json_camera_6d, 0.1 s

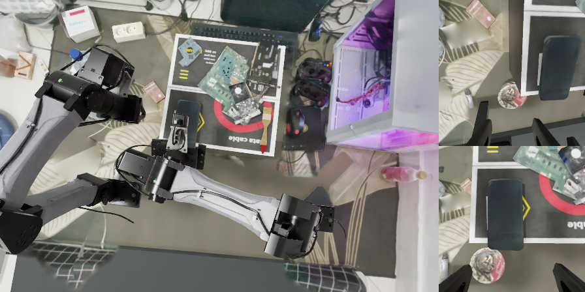R -103 -4 698, 6 -41 91, 99 13 -1, 91. L -237 -92 694, 17 5 98, 98 12 -17, 45. Camera 1028, 1 -10 -99
{"right": {"position": [-0.103, -0.004, 0.698], "rotation": [0.113, -0.904, -0.412, 0.992, 0.128, -0.008], "gripper": 0.091}, "left": {"position": [-0.237, -0.092, 0.694], "rotation": [0.128, -0.991, 0.026, 0.978, 0.122, -0.171], "gripper": 0.045}}

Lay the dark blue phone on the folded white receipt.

{"right": {"position": [-0.104, -0.001, 0.702], "rotation": [0.109, -0.912, -0.395, 0.992, 0.124, -0.013], "gripper": 0.092}, "left": {"position": [-0.237, -0.092, 0.694], "rotation": [0.130, -0.991, 0.024, 0.977, 0.124, -0.173], "gripper": 0.046}}
